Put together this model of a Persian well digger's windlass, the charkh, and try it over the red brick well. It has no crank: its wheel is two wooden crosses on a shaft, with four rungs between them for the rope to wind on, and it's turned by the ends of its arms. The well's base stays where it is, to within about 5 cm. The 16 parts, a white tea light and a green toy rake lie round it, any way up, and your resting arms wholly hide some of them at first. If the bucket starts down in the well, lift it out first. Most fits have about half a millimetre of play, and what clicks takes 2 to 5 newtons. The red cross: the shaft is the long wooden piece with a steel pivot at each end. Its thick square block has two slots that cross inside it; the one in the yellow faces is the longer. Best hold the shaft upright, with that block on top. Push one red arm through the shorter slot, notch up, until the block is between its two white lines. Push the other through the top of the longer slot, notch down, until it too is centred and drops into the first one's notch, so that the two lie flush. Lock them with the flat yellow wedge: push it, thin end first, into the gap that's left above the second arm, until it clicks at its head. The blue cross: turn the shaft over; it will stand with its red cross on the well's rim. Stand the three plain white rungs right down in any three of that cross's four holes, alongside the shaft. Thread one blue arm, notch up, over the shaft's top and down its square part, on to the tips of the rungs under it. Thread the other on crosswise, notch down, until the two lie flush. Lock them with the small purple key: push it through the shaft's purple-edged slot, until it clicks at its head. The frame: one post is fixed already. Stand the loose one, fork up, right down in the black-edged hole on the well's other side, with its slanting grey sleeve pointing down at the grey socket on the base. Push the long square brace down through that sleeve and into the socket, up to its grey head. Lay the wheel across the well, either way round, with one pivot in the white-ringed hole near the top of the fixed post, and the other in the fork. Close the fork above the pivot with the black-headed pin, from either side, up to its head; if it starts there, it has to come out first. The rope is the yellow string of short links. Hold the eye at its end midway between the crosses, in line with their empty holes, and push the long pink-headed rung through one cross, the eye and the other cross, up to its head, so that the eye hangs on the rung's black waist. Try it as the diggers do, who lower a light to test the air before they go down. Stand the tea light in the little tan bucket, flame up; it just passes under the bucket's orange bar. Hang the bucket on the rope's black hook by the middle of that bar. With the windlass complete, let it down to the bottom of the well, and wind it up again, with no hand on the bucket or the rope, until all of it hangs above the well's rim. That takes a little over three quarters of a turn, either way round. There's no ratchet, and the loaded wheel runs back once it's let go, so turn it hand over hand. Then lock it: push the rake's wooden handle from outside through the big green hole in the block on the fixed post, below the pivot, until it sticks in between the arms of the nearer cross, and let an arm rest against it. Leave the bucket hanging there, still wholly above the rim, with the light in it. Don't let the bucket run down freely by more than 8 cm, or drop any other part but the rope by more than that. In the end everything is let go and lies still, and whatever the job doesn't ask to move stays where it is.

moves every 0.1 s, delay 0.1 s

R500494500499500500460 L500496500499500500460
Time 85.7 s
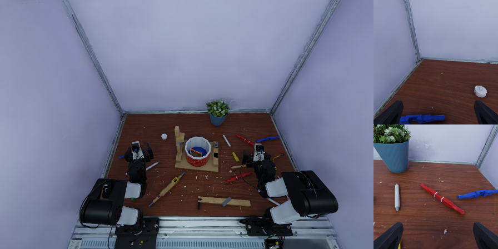C551 R591703365506527596600495495093 L430688367475507597597506524093

R500489500499500500460 L501491501498500500460
R499483501496500501476 L502489502493501500476
R498480503494500502500 L503488504490502499500
R497486501488500503500 L504498503483503499500
R497495497482501504500 L506512501476503498500
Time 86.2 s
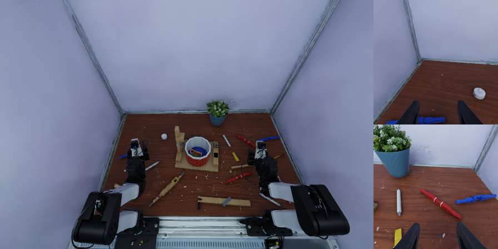C551 R591695366506527596600495495050 L431682367476510596597507524051

R496503491477501504500 L508520496470504498500
R496505487474500504500 L508520491468504497500
R497504482472500503500 L508515485468504497500
R498501478471500503500 L508512480468505496500
R500496473470500502500 L509507474468505495500
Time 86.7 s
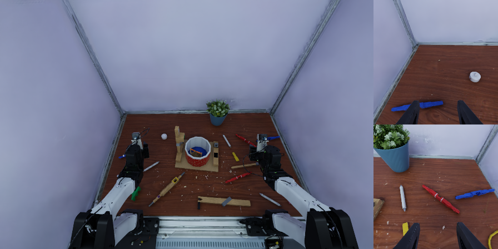C551 R590689365506547588600497495050 L433682367480538590598511517051

R501492469470499502500 L510501470468505494500
R502486464470499502500 L510491465468504494500
R503482461469499502500 L510485461468504493500
R504476457469498502500 L511479457468504493500
R505473455469498502500 L511479454466504492500
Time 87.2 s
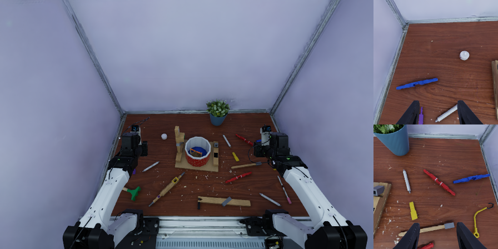C551 R591677358504570571600497496050 L436673360488566574599509507051

R505474454469497502500 L511483448464503492500
R503475454471497502500 L511486443464503491500
R501481458475497502500 L508492451470502493500
R500486462479497503500 L506493461477501494500
R499496470484497502500 L503498473484500496500
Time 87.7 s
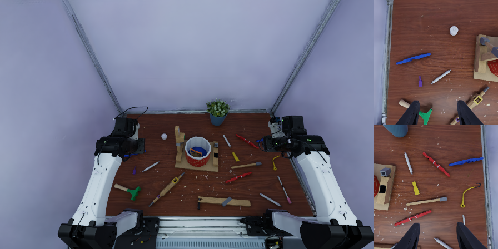C551 R593662349503586551600498498050 L440662348498587550600503500051

R499501479489498502500 L501501482490499497500
R498504485492498501500 L500503487494499498500
R498502491495499501500 L500501492496499499500
R499499495 L499500495
R499498496 L499499496
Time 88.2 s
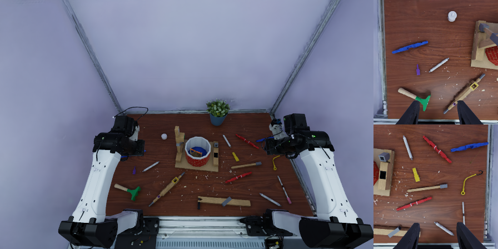C551 R593662343501591541600499499050 L441662343500591541600501500051

R499498497 L499498497
R499499498 L500498499
hold
hold
hold
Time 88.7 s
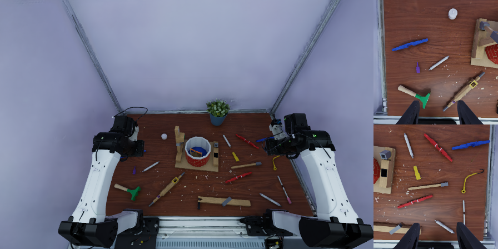C551 R593662342500592540600500500050 L441661342500592540600500501051

hold
hold
L505493501500503500477
L511485502499507500477
L522486504498514500488
L531492503497520500500
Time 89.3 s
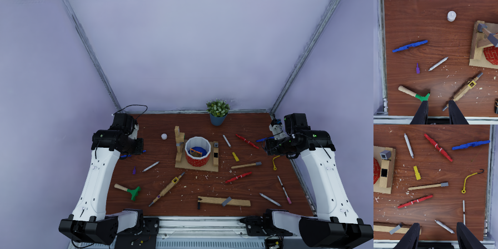C551 R593662342500592540600500500050 L442658344501591540600500499028

L537503501495525501500
L539507502494527502500
L540508503494529502500
L540509503495529502500
L539511502495529502500
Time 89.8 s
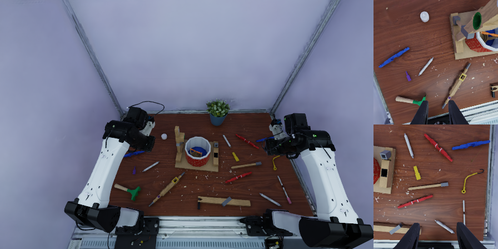C551 R593662342500592540600500500050 L456658346511594533595499470028

L539511500496529502500
L539512501496529502500
L540512500496529503500
L539514500496529503500
L539515500497529503500
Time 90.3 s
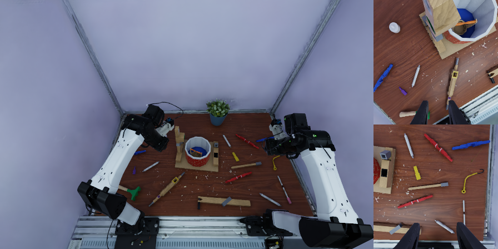C551 R593662342500592540600500500050 L471663348518596522579499439028

L538516499497529502500
L538515499497530502500
L538516500497530502500
L538516500497530502500
L536518498497531502500
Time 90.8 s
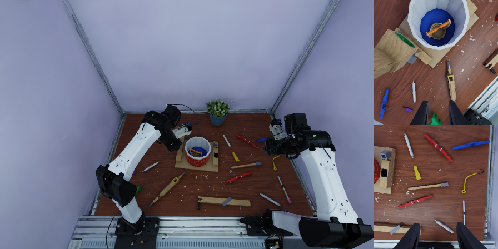C551 R593662342500592540600500500050 L486669350520597511554498416028

L535519498497531502500
L534520498497531502500
L533520500497531501500
L532522501497531501500
L530522502498532500500
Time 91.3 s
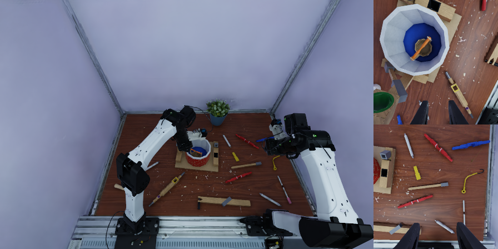C551 R593662342500592540600500500050 L499677352520598502522497403028

L528523504498532500500
L526524505498532499500
L524525509499532498500
L520526510499531498500
L514519504499524498500
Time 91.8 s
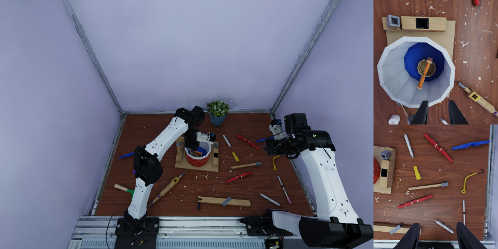C551 R593662342500592540600500500050 L509685359521598496488499401028

L509517504499521498500
L506516504499519497500
L507516506499517497500
L505518505498515497500
L502517503498511498500
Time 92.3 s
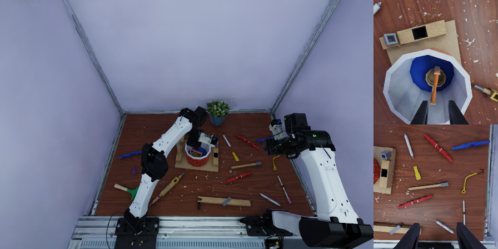C551 R593662342500592540600500500050 L513691363522597493465501406028

L501515500497508499500
L501514498497506499500
L501516496496505499500
L501518496496505499500
L500519496495505500500
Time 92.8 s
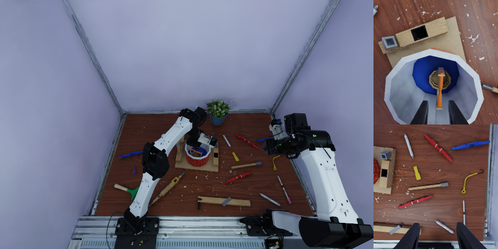C551 R593662342500592540600500500050 L513694365522597493459503409028

L500515496496504500500
L500512495496503500500
L500510494496502500500
L499510494496502500500
L499510493496502500500
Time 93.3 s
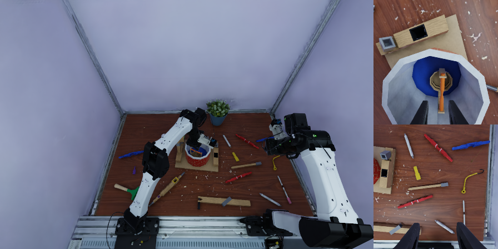C551 R593662342500592540600500500050 L513696365522597492457503410028

L499509493496502500500
L500506495496501500500
L501502497
L500501498
hold
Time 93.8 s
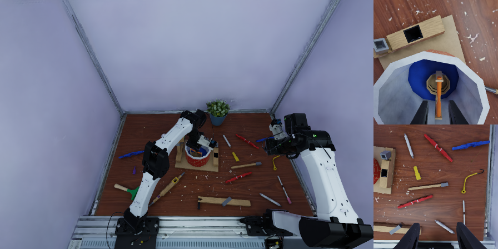C551 R593662342500592540600500500050 L513698364523597489456500410028

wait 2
L502508501501501500500
L504514502502501500500
L505517502503502500500
L505516501503502500500
L505512501503501500500
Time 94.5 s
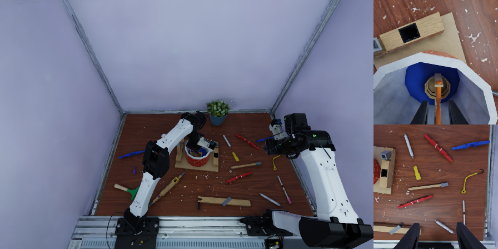C551 R593662342500592540600500500050 L513703364522597488455499411028

L504509501503501500500
L504506501503501500500
L503506499
L503506497
L502507496501501501500
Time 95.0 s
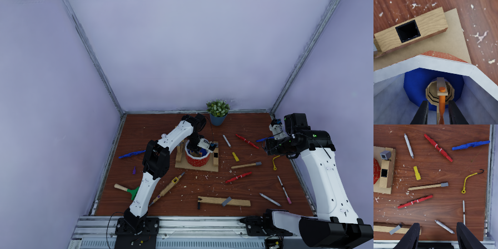C551 R593662342500592540600500500050 L514707364522597488455499411028

L503503497
L504500498
L503499497
L503499497
L503498497
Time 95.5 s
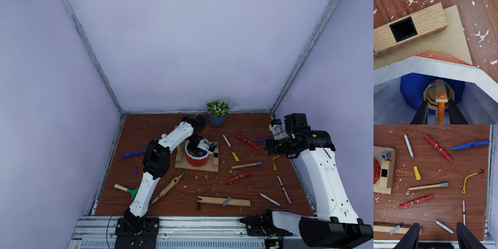C551 R593662342500592540600500500050 L514709364522597487455498411028

L502497498
L501495500
L499495501
L499494502
L499494501
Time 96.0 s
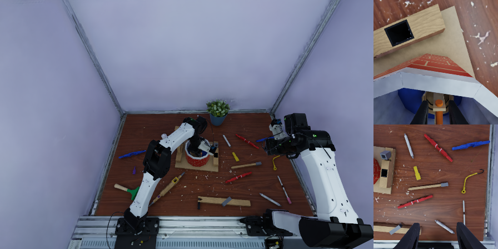C551 R593662342500592540600500500050 L514710363521597487454498411028

L500493501
L500495501
L500498500
hold
hold
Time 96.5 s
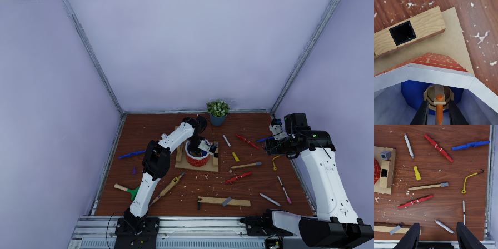C551 R593662342500592540600500500050 L514709363522597489454500411028

hold
L500501500500500501472
L500500500500500501472
L500500500500500500491
L500500500500500500494
L500500500500500500494
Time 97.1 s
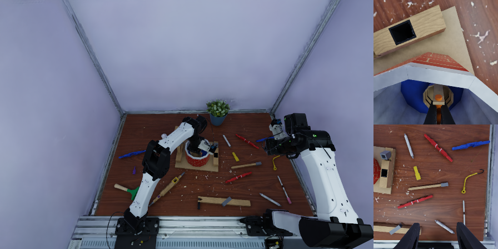C551 R593662342500592540600500500050 L514709363521597489454500411007

L500500500500500500494
L500490500
L501479500
L501468500
L500464499
L497468495497500501494
L496473493495500503494
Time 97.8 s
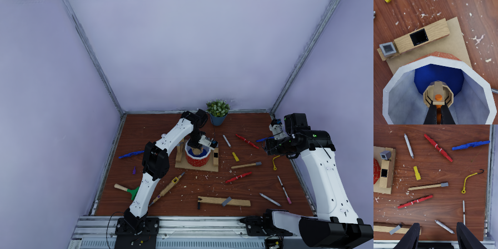C551 R593662342500592540600500500050 L516696365525597494454506411007

L495485492495500503494
L494495491495500503494
L494505489491500505494
L496506493494500503494
L499506497496500502494
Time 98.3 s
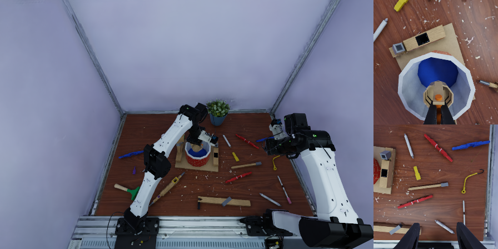C551 R593662342500592540600500500050 L515686364525597494454506411007

L499511497495500502494
L499513497495500502494
L500513498495500502494
L500512498496500502494
L500508498497500501494
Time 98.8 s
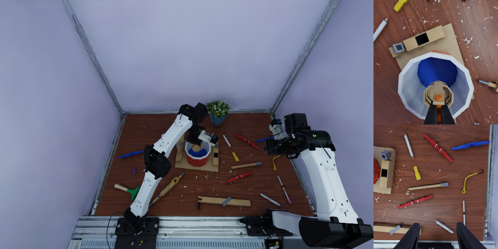C551 R593662342500592540600500500050 L515686364524597493454505411007

L499503497
L499499496
L499499497
L499498498
L499497498
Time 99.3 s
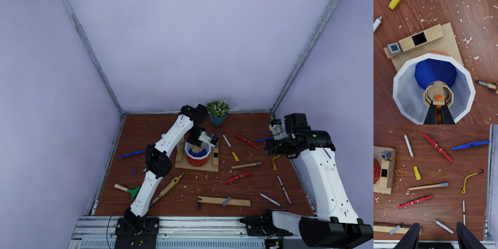C551 R593662342500592540600500500050 L515688364523597491454503411007

L499497498
L499497499
L500494501
L500493501
L500493501
L506494505502498497494
L513495509503496496494
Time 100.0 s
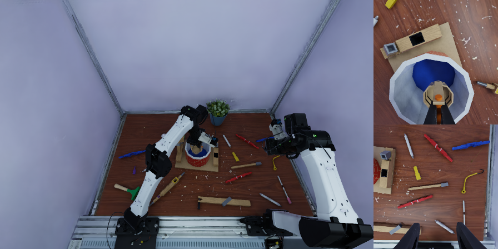C551 R593662342500592540600500500050 L514689363523597490454501411007

L516480502504492493494
L517470491503489492494
L514467475501486492494
L512457468503483490494
L509464466504482490494
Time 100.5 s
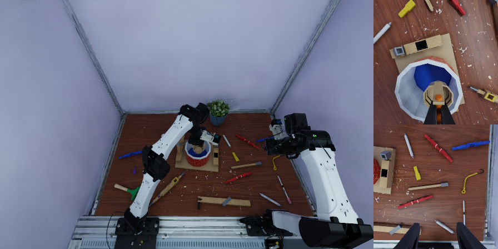C551 R593662342500592540600500500050 L516680357528596493465504406007

L509475471504480490494
L509499478502480494494
L511515484501479496494
L512528491501479499494
L511532496502478500494
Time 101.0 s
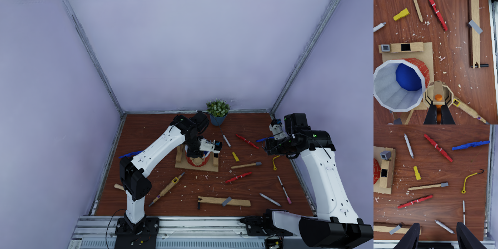C551 R593662342500592540600500500050 L514674338532595496486501401007

L512535501504478501494
L512537503504478501494
L513525509506483499494
L514526511506483499494
L514529511507483499494
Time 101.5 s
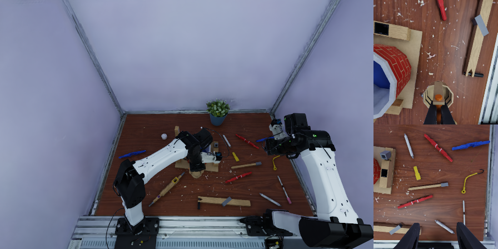C551 R593662342500592540600500500050 L514689331525597498508496400007

L512524511506486499494
L513526511506487498494
L515524515507488497494
L514525514507490497494
L513523513507492497494
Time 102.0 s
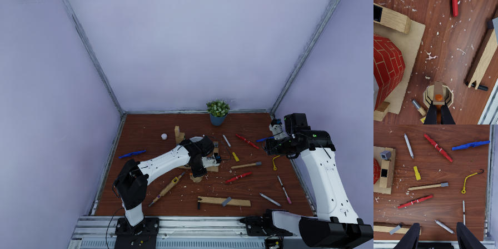C551 R593662342500592540600500500050 L515699329522597501523496403007

L513521514507495497494
L511519514507496498494
L511517514506498498494
L511517514506498498494
L510517513505499499494
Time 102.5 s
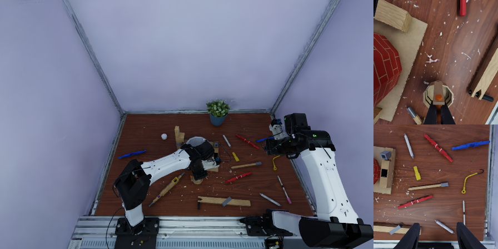C551 R593662342500592540600500500050 L516704330523597504528497404007

L508518512505499500494
L507519511504499500494
L506522509504499501494
L505521509504500501494
L506518510504500501494
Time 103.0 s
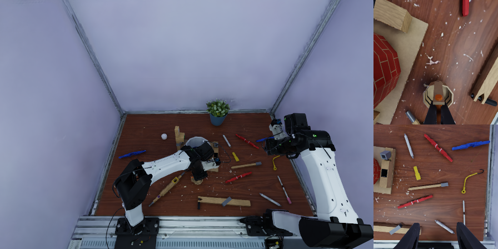C551 R593662342500592540600500500050 L516707330524597504529497404007

L507515511504500501494
L508513511504500501494
L507513511504500501494
L507512511504500501494
L507509510504500500494
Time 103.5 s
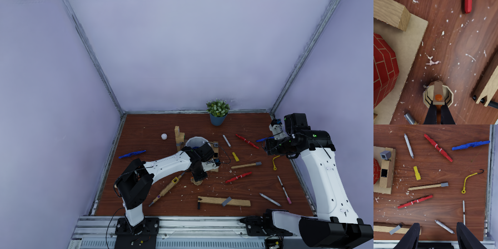C551 R593662342500592540600500500050 L516709330523597505529498404007

L506504507503500499494
L505500505
L503500503
hold
hold
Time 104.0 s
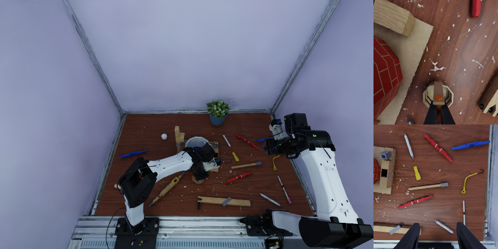C551 R593662342500592540600500500050 L517711332523597508529501404007

hold
L500500500500500500514
L500500500500500500514
L500500500500500500511
hold
hold
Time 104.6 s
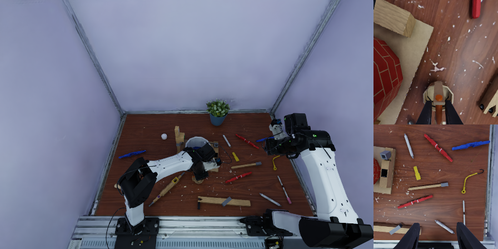C551 R593662342500592540600500500050 L518711332524597508529501404019

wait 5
L498491498500501500500
L496483496500502500500
L494473496
L494464496
L507463496500500500512
L521467496499499501512
L532485495498499502506
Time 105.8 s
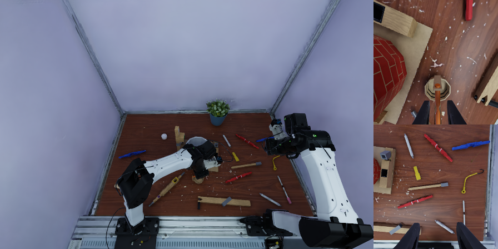C551 R593662342500592540600500500050 L519703332523597508528501404028

L533508493496498505500
L527524492494496508500
L528523493496495506500
L532517494498495503500
L534514494500495501500
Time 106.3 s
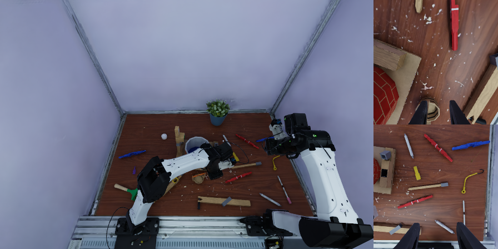C551 R593662342500592540600500500050 L535706330519598505527499404031

L533512495500495499500
L528511496501495499500
L523508498501495498500
L521505500502496497500
L519503501502496496500
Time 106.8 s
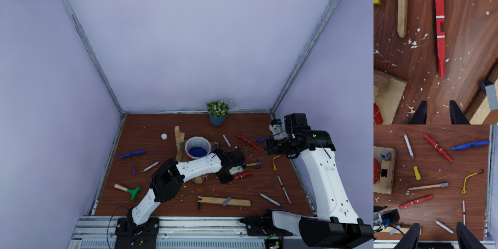C551 R593662342500592540600500500050 L547712327520598505529499404031

L513502502501497497500
L511503502501497498500
L509504503501498498500
L508506502
L508507501
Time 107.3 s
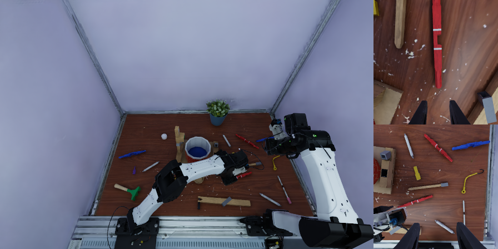C551 R593662342500592540600500500050 L551713327522597507531499405031

L508508501
L507509501
L506506502
L505501502501498498500
L504499503501498498500
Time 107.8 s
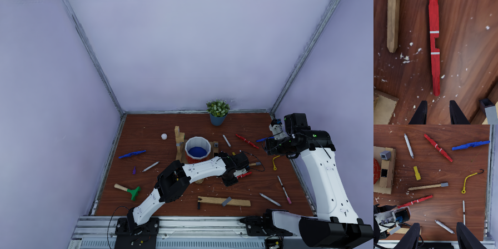C551 R593662342500592540600500500050 L552716326522597506531499405031

L504498502
L502499502
L502499501
L502499501
hold
